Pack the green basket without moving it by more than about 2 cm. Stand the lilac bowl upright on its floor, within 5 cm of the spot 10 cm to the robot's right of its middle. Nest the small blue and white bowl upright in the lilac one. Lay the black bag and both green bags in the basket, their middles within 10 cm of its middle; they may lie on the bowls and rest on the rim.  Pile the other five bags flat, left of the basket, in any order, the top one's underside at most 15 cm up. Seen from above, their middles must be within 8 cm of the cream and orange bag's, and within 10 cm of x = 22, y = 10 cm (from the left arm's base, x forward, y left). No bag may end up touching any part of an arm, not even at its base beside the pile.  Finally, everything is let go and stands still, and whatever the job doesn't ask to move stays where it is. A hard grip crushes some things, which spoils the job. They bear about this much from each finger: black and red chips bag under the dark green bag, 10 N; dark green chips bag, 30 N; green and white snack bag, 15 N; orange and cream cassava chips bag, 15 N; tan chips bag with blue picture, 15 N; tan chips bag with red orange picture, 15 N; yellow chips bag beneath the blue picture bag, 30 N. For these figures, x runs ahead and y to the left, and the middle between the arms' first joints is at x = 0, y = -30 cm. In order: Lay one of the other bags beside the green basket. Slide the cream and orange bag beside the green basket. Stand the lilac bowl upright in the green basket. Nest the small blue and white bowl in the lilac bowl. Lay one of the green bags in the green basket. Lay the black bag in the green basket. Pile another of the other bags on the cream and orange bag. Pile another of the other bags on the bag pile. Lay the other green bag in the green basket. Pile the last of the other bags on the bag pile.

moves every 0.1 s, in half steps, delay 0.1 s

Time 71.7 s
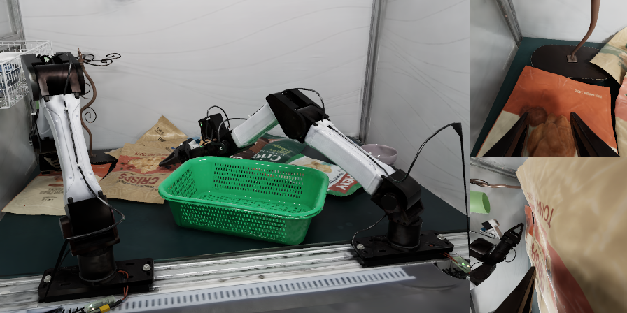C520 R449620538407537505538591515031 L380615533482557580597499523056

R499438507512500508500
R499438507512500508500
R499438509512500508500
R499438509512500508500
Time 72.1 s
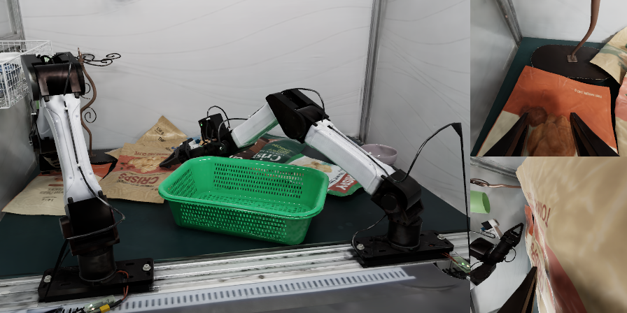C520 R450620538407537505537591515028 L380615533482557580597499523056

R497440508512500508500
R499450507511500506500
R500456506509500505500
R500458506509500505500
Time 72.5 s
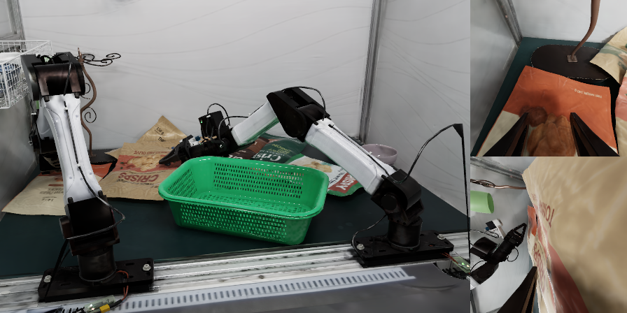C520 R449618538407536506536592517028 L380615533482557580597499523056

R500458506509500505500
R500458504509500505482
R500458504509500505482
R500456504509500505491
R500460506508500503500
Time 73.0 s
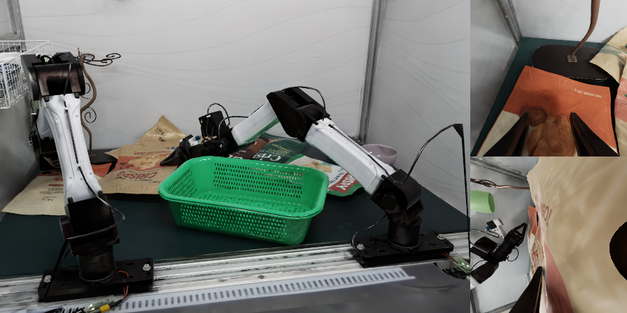C520 R449618538407535506536592517013 L380615533482557580597499523056

R500462506508500503500
R500462506508500503500
R500462506506500504500
R500462506506500504500
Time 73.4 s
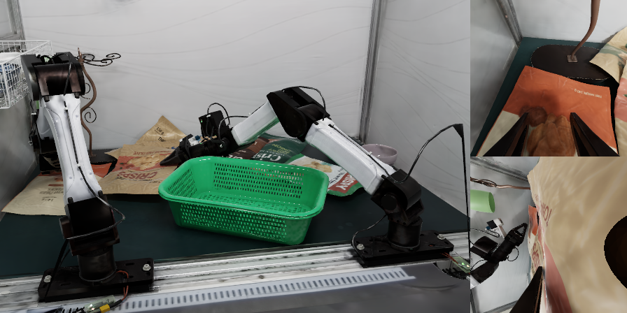C520 R449617538407535506536592518012 L380615533482557580597499523056

R500462506506500504500
R500460504506500504500
R500462504506500504500
R500462504506500504500
R500462504506500504500
R500462504506500504500
R500462504506500504500
R500464504506500504500
R499470503
R500484500
hold
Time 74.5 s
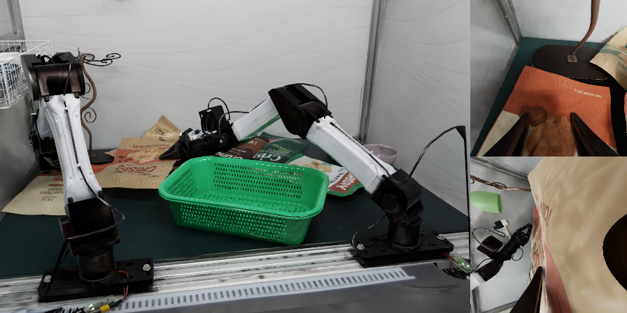C520 R449612538406533507534592520012 L380615533482557580597499523056

R503506501
R501504502
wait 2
R504478500
R508450499
R513422501
R517402504
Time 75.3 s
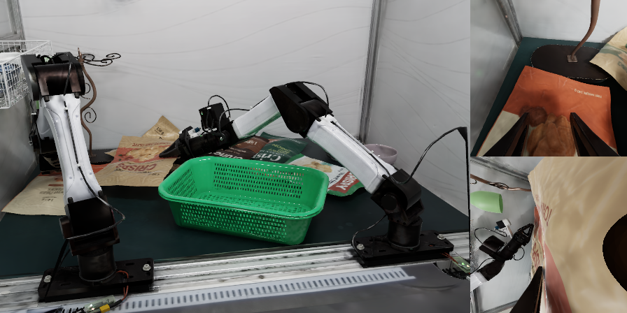C520 R449609538406534506534592520012 L380615533482557580597499523056

R518414508
R536430504 L498508501
R550442501496504495500 L498518501
R562444494496504495500 L498526501
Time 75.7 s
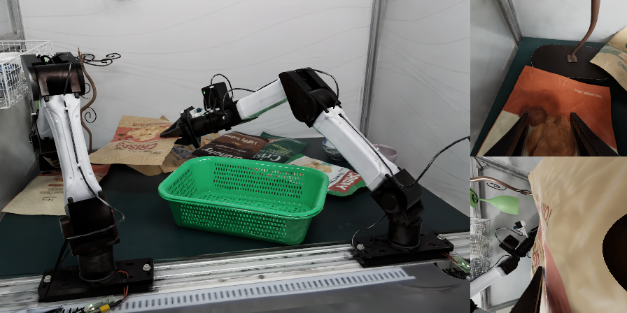C520 R452594538406532507533592522012 L380615533482558580597499523056

R548460495 L496518502
R551470488498504496500 L496514502
R562486477498504494500 L496514502
R575494467495506493500 L496520502
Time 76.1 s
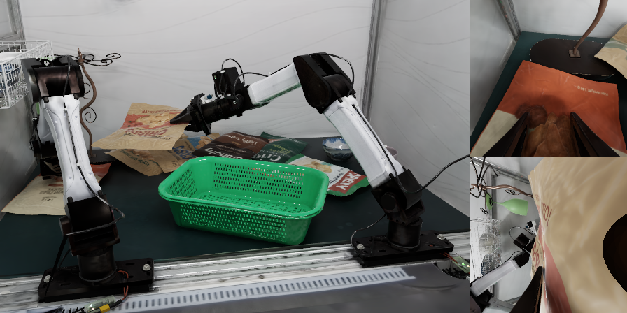C520 R460585536406533509534592520012 L379619533482558579597498523056

R560484482499506498500 L497520499
R560486495504508500500 L499530498
R567500500505508502500 L500540496
R556532509504508498500 L506544478496500500500
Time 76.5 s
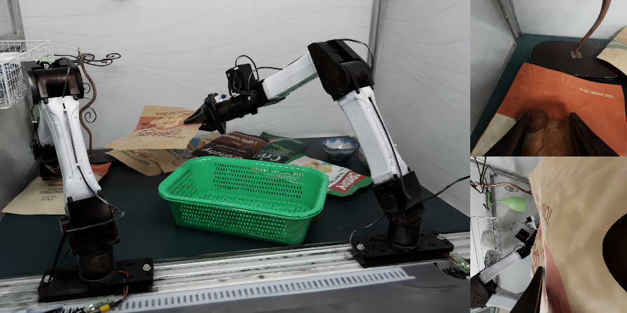C520 R471584530407536510537591518012 L379620534481556581597499523056

R534546525504506500500 L513546458490498498500
R509534527505504502500 L522546437487498495500
R501528517 L528546421482496492500
R498534512 L532544409476496490500
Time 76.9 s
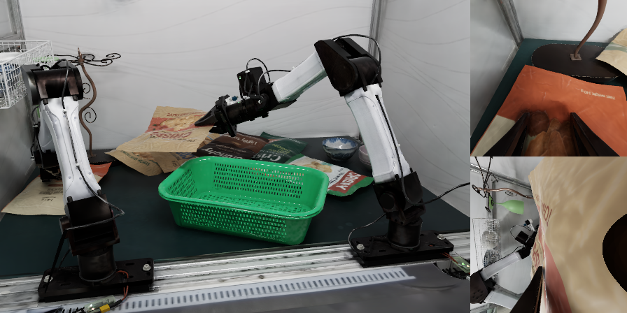C520 R476585532407535514537591518012 L379620533480551584597501523056

R500538511 L534544404474496489500
R501540508 L534548404472496490500
R501542508496500495500 L536548403472496490500
R501542508496500495500 L536548403472496490500
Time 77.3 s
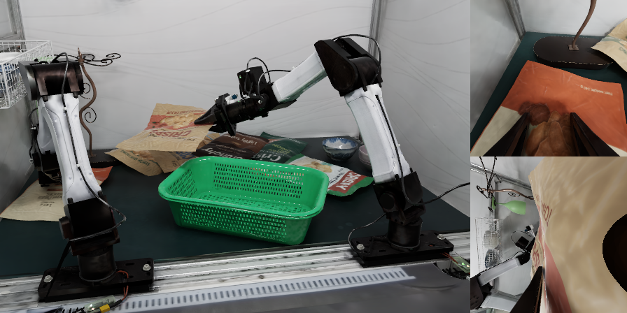C520 R476584532407534514536591520012 L381620524479554582597500525056

R501542508494500496500 L537548400471496488500
R501542508494500496500 L535546401471494488500
R501542508494500496500 L537546400471494488500
R501542508494502496500 L538546402473496487500
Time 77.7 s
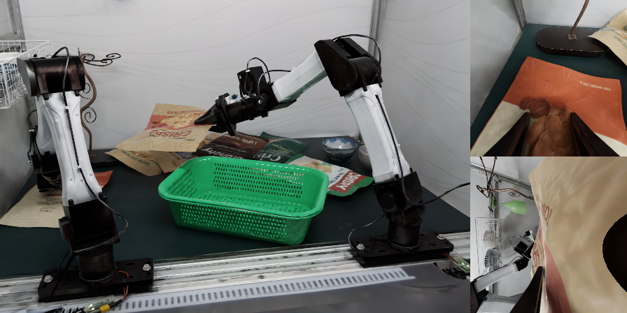C520 R476584532407534514536591520012 L384620514479557579597500526056

R501542508494502496500 L539546402474496489500
R501542508494500496500 L537546400474496489500
R501542508494502496500 L539546402471496488500
R501542508494502496500 L539544402471496488500
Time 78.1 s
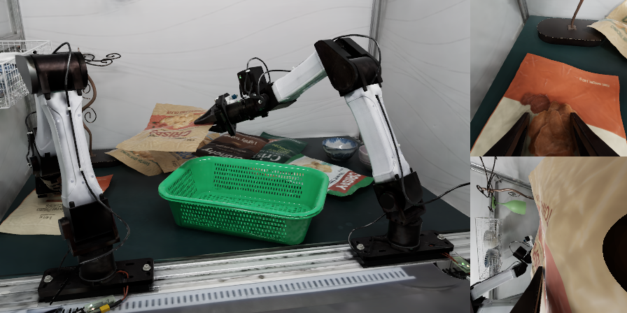C520 R476584532407534514536591520012 L387620505478560577596500528056

R501542508494502496500 L541546401471496488500
R501542508494502496500 L542546398473496487500
R501542508494502496500 L543546400473496487500
R501540508494500496500 L543544400473496487500
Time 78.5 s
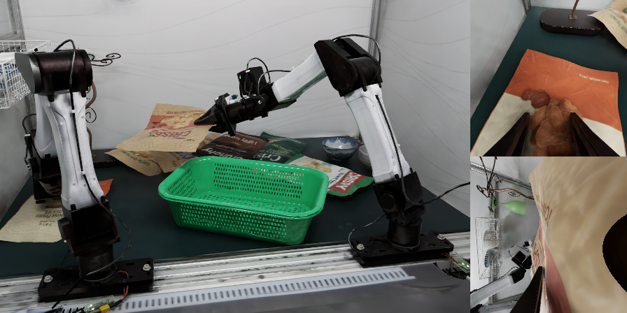C520 R476585532407534514536591520012 L390620495477563574596500530056

R503534507494500496500 L546544401473498487500
R504518505 L546544401473498487500
R503502503 L547544403473498487500
L548544402472498485500
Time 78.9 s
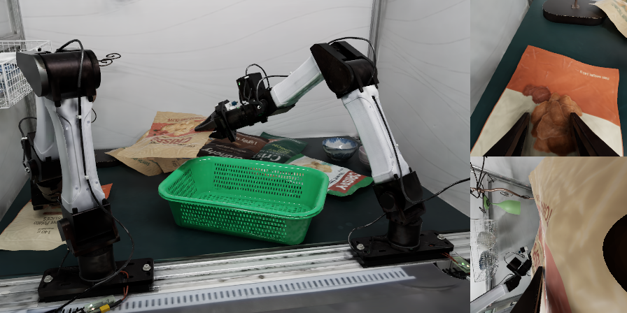C520 R476589533408536514538591518012 L392620486476566571595501532056

L550544401472498485500
L551544403474498485500
L554544404474500485500
L549524424476502484500
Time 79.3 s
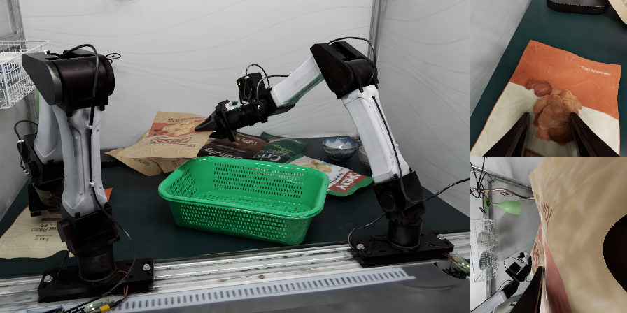C520 R476589533408536514538591518012 L395619477474569568594502534056

L544506443479502485500
L539498458481504486500
L529496471485502489500
L518488482490502491500
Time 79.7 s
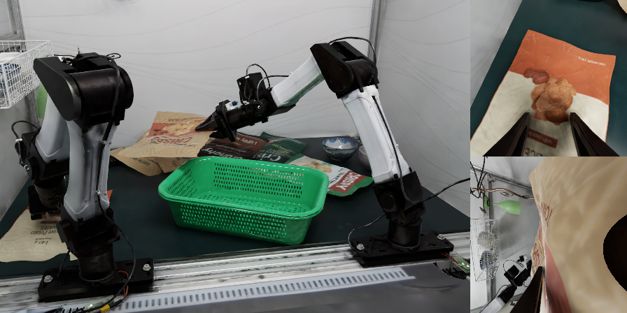C520 R476589533408536514538591518012 L399618469477574563594500534056

L513484488493502494500
L510480492
L508480492
L508480492
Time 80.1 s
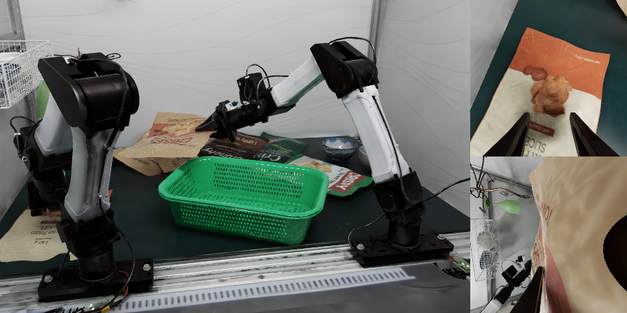C520 R477590533408536513538591517012 L400616468479577561594499534056

L506480493
L507482495
L507486495
L505490496
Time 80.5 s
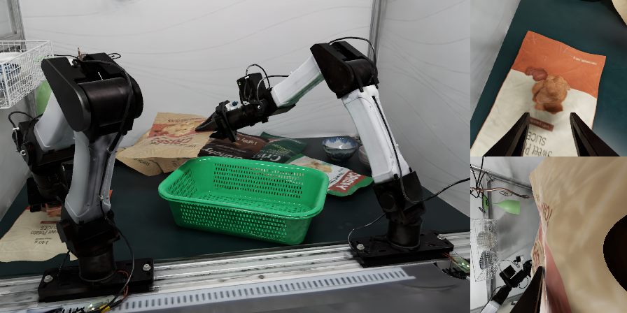C520 R477590533408536513538591517012 L400613468480577560594498534056

L505494496
L504492498
L504492498
L502492499
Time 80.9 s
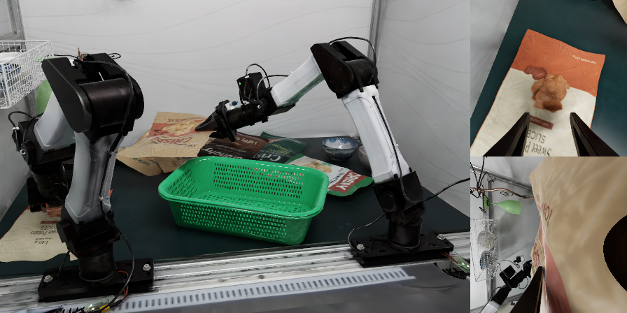C520 R476589533408536513538591518012 L400613467480578559594498534056

L503492501
L503492501
L503492501
L503492501
L503492501
L503492501
L502494499
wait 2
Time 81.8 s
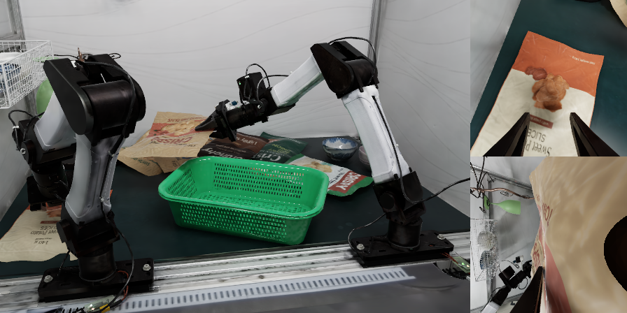C520 R476589533408536513538591518012 L400613467480577560594498534056

hold
hold
L516474508
L533450517
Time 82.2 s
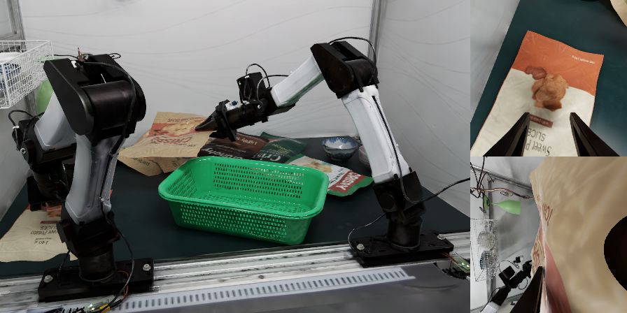C520 R476589533408536513538591518012 L401612467480578560594499534056

L528454515
R485502489 L530454509
R471504477499498498500 L532460500493492494500
R458504467499496498500 L539448501493492494500
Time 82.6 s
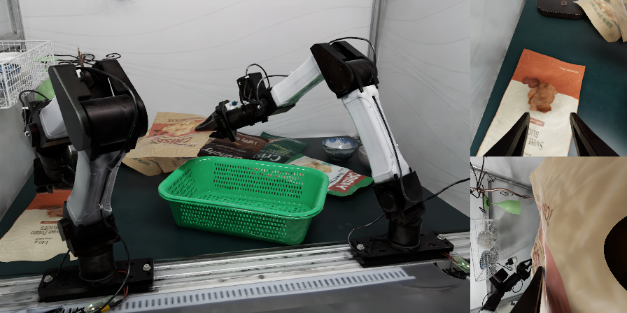C520 R476589533408536513538591518012 L405602471480575563595500530056

R460502471 L529454501495492498500
R448504459497496497500 L521454498494490496500
R442508453494496496500 L521454493491490495500
R430510447491496495500 L523438499494492496500
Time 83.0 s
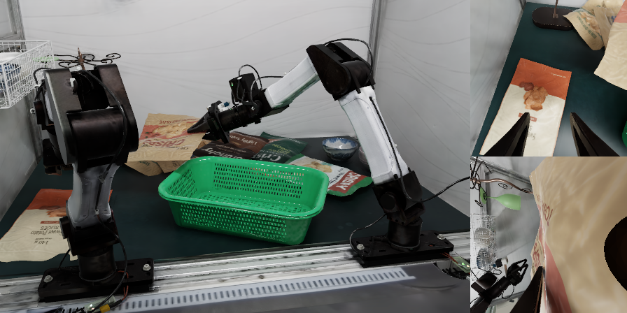C520 R470589529407536511538590520012 L410592474481574564596500529056

R443512452491498495500 L519448499497492497500
R443512452491498495500 L516450496495492498500
R444512454491500495500 L514450492495492498500
R434512451493500494500 L516434496495494498500
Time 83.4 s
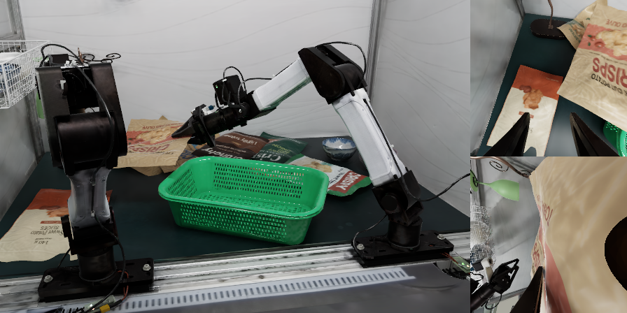C520 R461590521408538506538590520012 L414580475482574565596499528056

R445510456494500496500 L509448496496494500500
R445512451493498494500 L510452498495494498500
R443512452493500494500 L511454495492494497500
R434512449493500494500 L515438500495496498500
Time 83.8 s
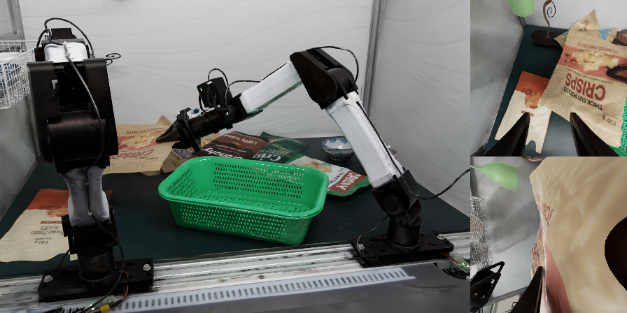C520 R451591514408539503539590520012 L416568476482572567596499528056

R446512453493500494500 L511450500
R444514449491498495500 L510452498496496500500
R445516451491500493500 L510454498493494499500
R436514451491500495500 L512438502496496500500
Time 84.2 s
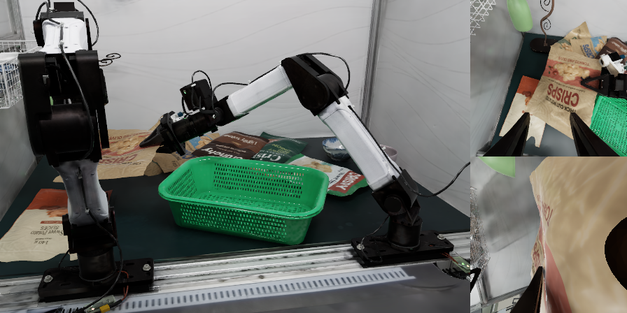C520 R441592507408540499539590520012 L419556477482571568596498526056

R449514454493500494500 L509450501496494500500
R446516449492498492500 L508452499496494500500
R444516447492498492500 L511452500494496500500
R436516444492498492500 L512440504496496500500
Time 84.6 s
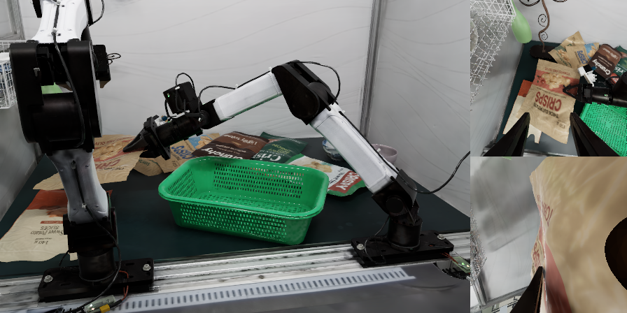C520 R432593500409541496539590520012 L421544478483570570597498525056

R452518451492500492500 L508454503
R453524450492498490500 L510454502500498500500
R452528453492498490500 L512454504501500502500
R447528455492498490500 L516442508505502502500
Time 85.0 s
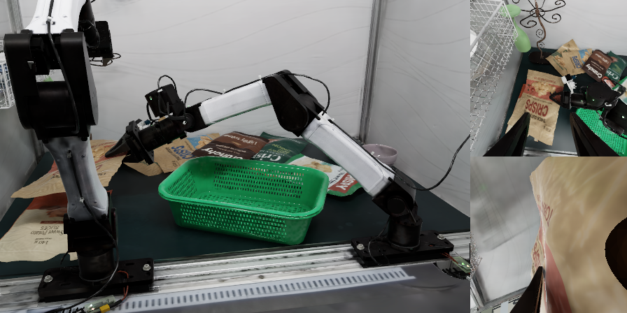C520 R423594493409541492539590521012 L424532479484567572597498523056

R458530457492500490500 L513452510505502502500
R468542459492500490500 L511464511508504503500
R476548469492502490500 L511476511510506504500
R478546479494502492500 L514476514513510505500
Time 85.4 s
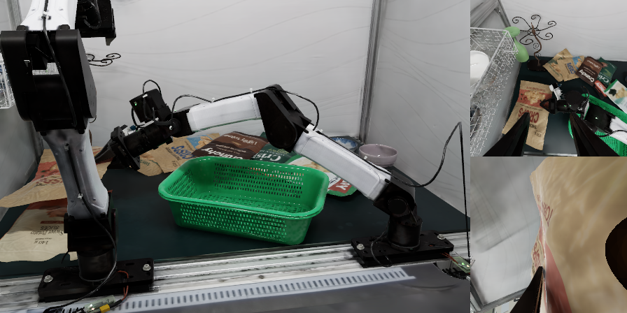C520 R416597487410542489540590520012 L427522480486562577598498519056

R482540483495502493500 L513474516516510507500
R487534484496502495500 L511474517518508506500
R489528485496504495500 L509482518515508505500
R489522485 L508490518512506504500
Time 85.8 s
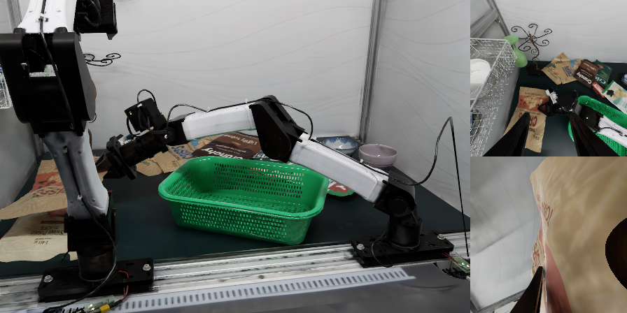C520 R414603487411544489542589519012 L428519480488557581599499516056

R489520485 L506498519510506502500
R489522485 L507502521508506503500
R489522485 L507500521508506503500
R489520485 L506500519507506501500
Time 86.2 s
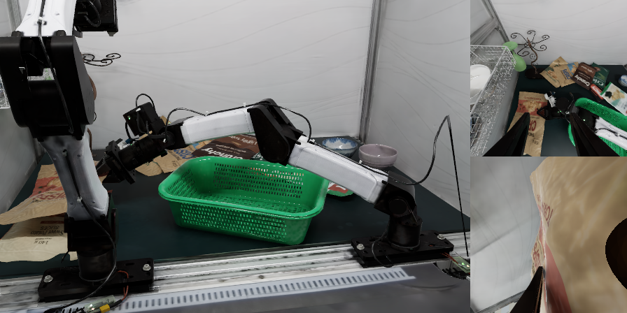C520 R413605486411545489543589519012 L429518481489554584599499513056

R490512487 L503500518505504502500
R490504487 L502502516
R490500487 L502504516
R493500488 L500506515
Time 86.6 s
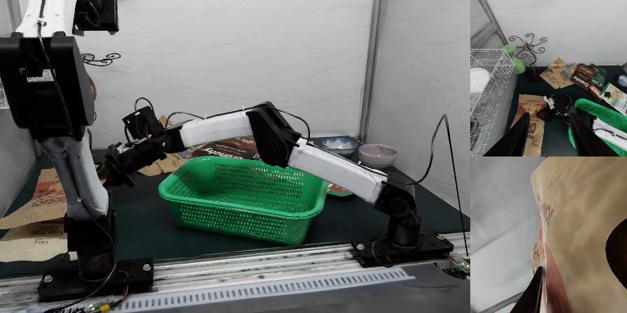C520 R413607486412546489543588518012 L430517481491552585599500511056

R493502488 L500506515
R493502488 L500506515
R493502488 L500506515
R493502488 L500506515
R493502488 L500506515
R493502488 L500506515
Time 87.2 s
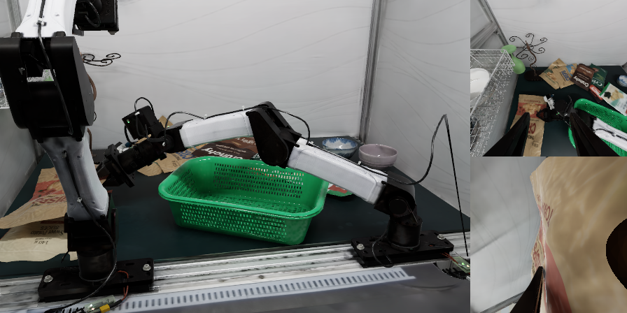C520 R412607486412546489543588518012 L430517481491552585599500511056

R494500492 L500506515
R497498497 L500506515
L501506513
R500498504 L499504509
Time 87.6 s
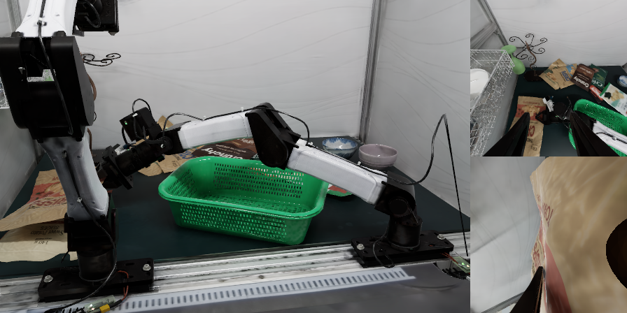C520 R412608484412546489544588518012 L429517482491551585599500511056

R500498504 L500502506
R500498504 L500502504
R500498504 L499502503
R500498504 L499502503
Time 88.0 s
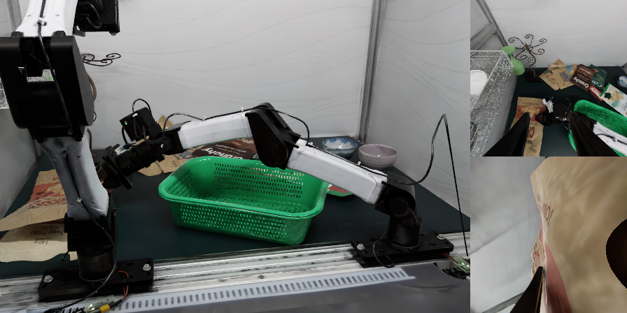C520 R412608484412546489544588517012 L430517483491551586599500510056

R500498504 L499502503
R499498503 L499502503
R500498504 L499502503
R501498502
R499496503 L499502503
L499502503
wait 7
R501500502500500500537
R501500502500500500537
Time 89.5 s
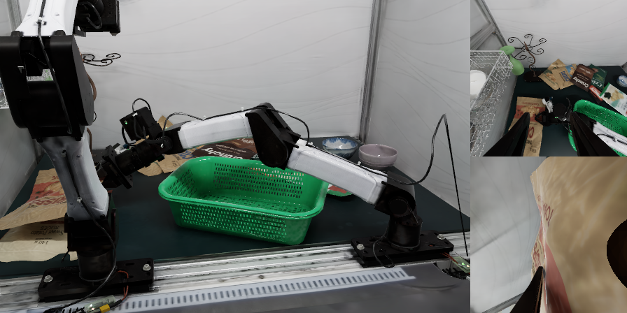C520 R411607484412545489543588517020 L430517483491551585599500510056

R501500502500500500520
hold
hold
hold
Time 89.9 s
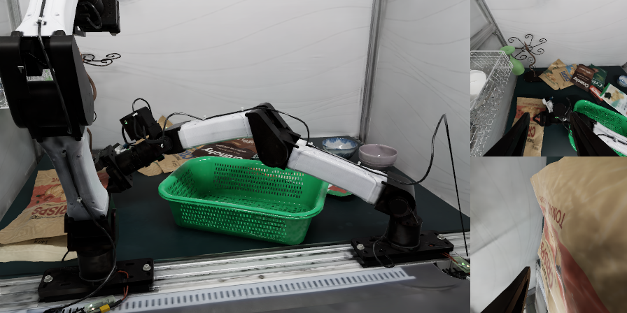C520 R411607484411545489543589517048 L430517483491551585599500510056

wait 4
R523494503
R544486506
R565474506
R566418514505498511500
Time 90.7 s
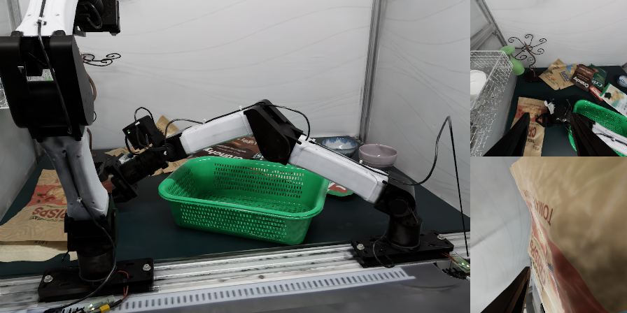C520 R416616483415551488549586515048 L430517483491551585599500510056

R562376524509498516494
R560366525511496515494
R566358525514494498500
R581360523514492481500
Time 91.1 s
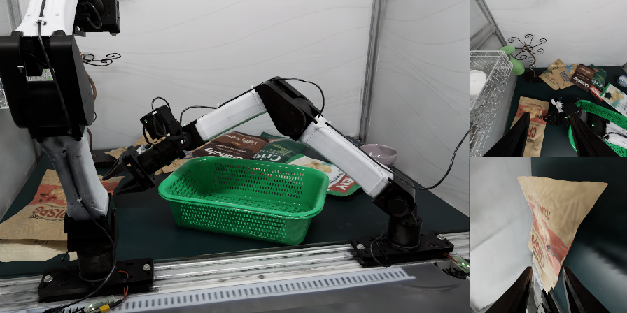C520 R426607486414550490549586515043 L430517483491551585599500510056

R596362523513490464500
R611364523514490455500
R619392520511490454500
R628432512506492452500
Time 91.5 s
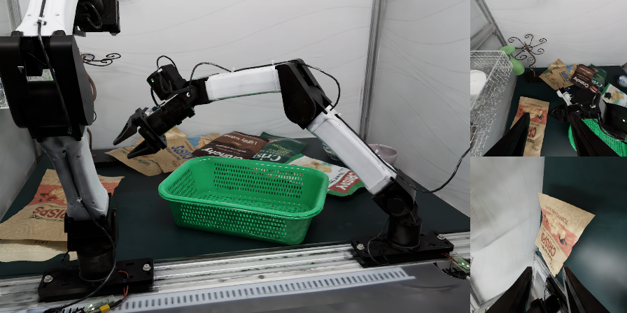C520 R435585493419559492556580523043 L430517483491551585599500510056

R632464506503494449500
R607486497500494457500
R604496500500494463500
R606524506497494462500
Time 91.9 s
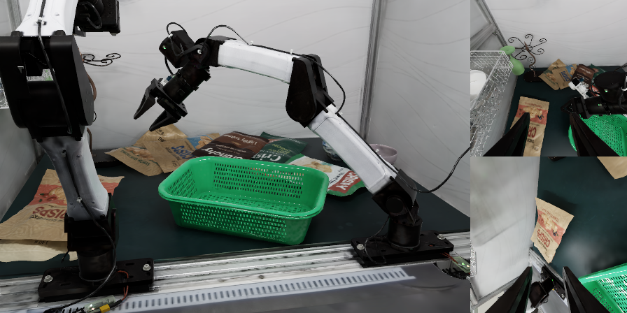C520 R448571497428569495565570528043 L430517483491551585599500510056

R618536514496496458500
R600510511499496470500
R600494511502496478500
R602484506503494481500
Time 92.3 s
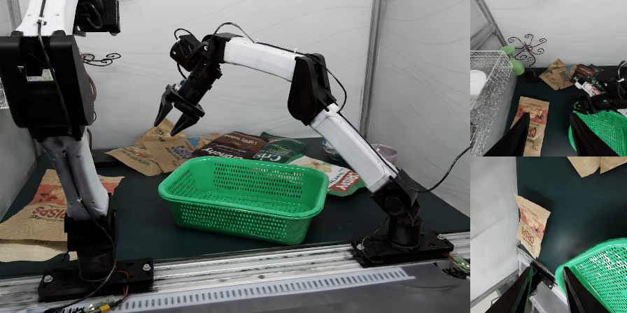C520 R460578501440580493576559527043 L430518483491551585599500510056

R612480508504494483500
R590472508504494490500
R591476510504494490500
R593484509504494488500
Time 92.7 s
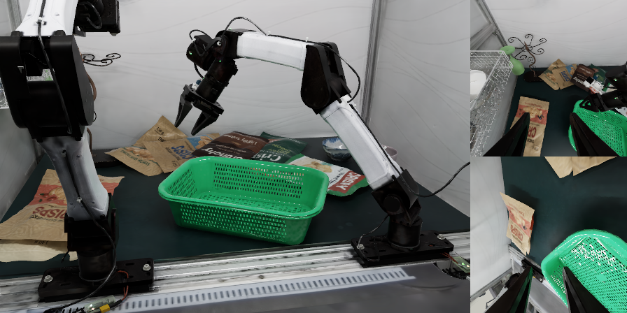C520 R472579505446584494580554527043 L430518483491551585599500510056

R607492508504494483500
R591488506504494488500
R591484506504494488500
R593484505504492488500
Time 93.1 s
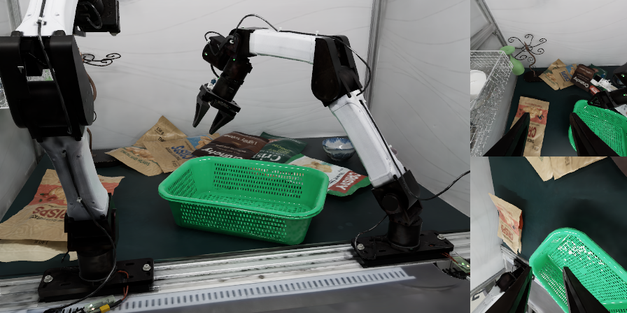C520 R483580509450587495582549528043 L430518483491551585599500510056

R606490506502494484500
R592488499501494487500
R594488498501494487500
R595488495502492484500
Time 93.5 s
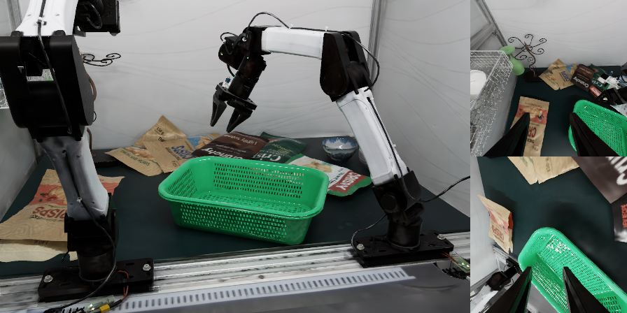C520 R495581514455589496585544530043 L430518483491551585599500510056

R606492500501492482500
R592490497500494485500
R593490494500494485500
R596492491498492486500
